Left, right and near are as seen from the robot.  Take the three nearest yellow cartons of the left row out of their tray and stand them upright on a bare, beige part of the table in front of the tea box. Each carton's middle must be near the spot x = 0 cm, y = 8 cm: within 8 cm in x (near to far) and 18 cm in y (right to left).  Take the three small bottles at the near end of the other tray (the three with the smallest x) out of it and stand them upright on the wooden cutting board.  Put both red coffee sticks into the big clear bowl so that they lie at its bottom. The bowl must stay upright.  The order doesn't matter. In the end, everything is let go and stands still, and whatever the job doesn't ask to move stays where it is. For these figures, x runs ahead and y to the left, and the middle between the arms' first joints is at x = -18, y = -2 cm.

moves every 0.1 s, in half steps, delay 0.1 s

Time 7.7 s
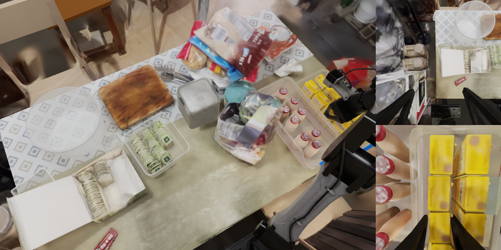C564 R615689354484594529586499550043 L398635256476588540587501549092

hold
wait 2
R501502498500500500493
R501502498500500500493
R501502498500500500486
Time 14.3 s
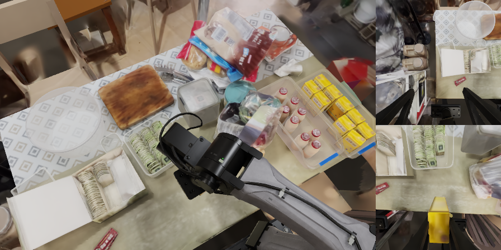C564 R503659292492597521584496554030 L398635256476588540587501549092

R405470483517516524490
R428468497517516524490
R424468495517516524490
R420468490517514524490
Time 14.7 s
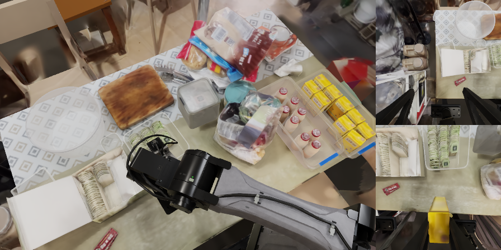C564 R494660287491597522585497552030 L398635256476588540587501549092

R417468487515510523490
R412470484512510524490
R410468483512512524490
R401468474513512527490
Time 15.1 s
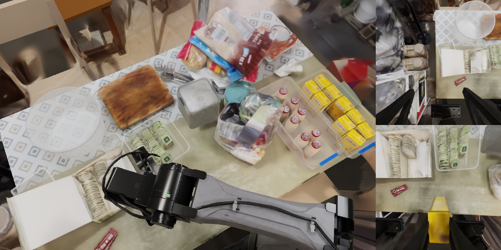C564 R484661281489597523585497552030 L398635256476588540587501549092

R398476471511510526490
R400484471511512526490
R400488471511512526490
R419482483510512525490
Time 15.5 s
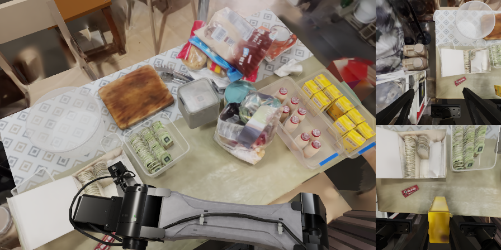C564 R472663273488596524585498552030 L398635256476588540587501549092

R429498490509510527490
R435516496509510527490
R439528496510508525490
R452554498509506518490
